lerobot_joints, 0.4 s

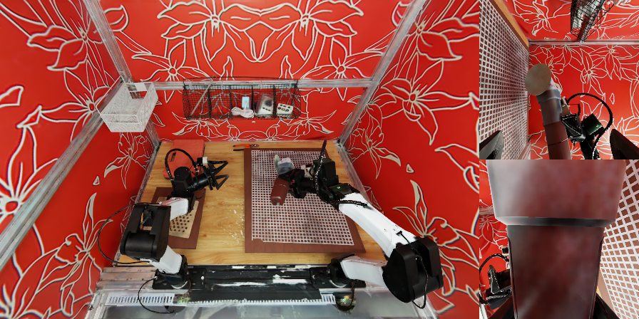R joints 17 71 50 -17 -33 71, 313 -114 198, 48 71 -52, -35 -38 -85, 55. L joints -6 89 35 53 55 -88, 365 129 211, 49 -87 -1, -1 -2 100, 94. Camera -136 63 872, 65 1 -76, 0 -100 -1
{"right_j1.pos": 17.2, "right_j2.pos": 71.1, "right_j3.pos": 50.4, "right_j4.pos": -17.4, "right_j5.pos": -33.4, "right_j6.pos": 71.5, "right_grip.pos": 57, "left_j1.pos": -6.1, "left_j2.pos": 89.2, "left_j3.pos": 35.3, "left_j4.pos": 52.6, "left_j5.pos": 55.1, "left_j6.pos": -88.2, "left_grip.pos": 97}

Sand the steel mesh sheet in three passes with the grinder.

{"right_j1.pos": 21.6, "right_j2.pos": 61.5, "right_j3.pos": 54.5, "right_j4.pos": -38.6, "right_j5.pos": -18.7, "right_j6.pos": 74.3, "right_grip.pos": 14, "left_j1.pos": -6.1, "left_j2.pos": 89.8, "left_j3.pos": 35.2, "left_j4.pos": 48.0, "left_j5.pos": 55.1, "left_j6.pos": -88.1, "left_grip.pos": 98}
